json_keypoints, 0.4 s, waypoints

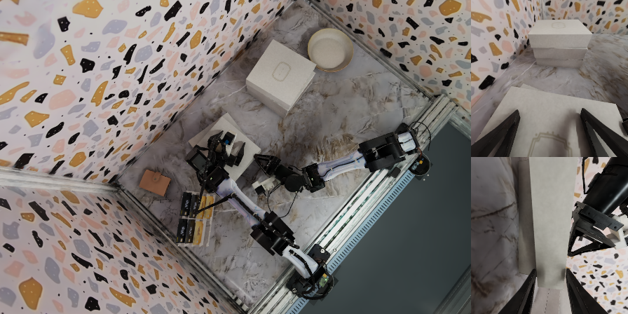R 406 94 70, 98 7 -21, 21 1 98, 44. L 524 102 101, 15 -89 -43, -99 -16 -1, 90. Camera 367 282 1164, 10 -13 -99, -79 -62 0
{"right": {"points": [288.8, 85.5, 95.2, 399.1, 93.8, 38.5, 412.6, 94.2, 101.5]}, "left": {"points": [506.2, 209.0, 153.2, 470.0, 93.4, 100.9, 578.0, 111.2, 101.5]}}

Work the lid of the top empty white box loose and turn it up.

{"right": {"points": [293.0, 87.1, 120.8, 390.5, 94.1, 44.3, 415.6, 93.6, 102.4]}, "left": {"points": [501.2, 208.4, 142.3, 464.2, 95.5, 85.0, 571.9, 115.5, 81.0]}}
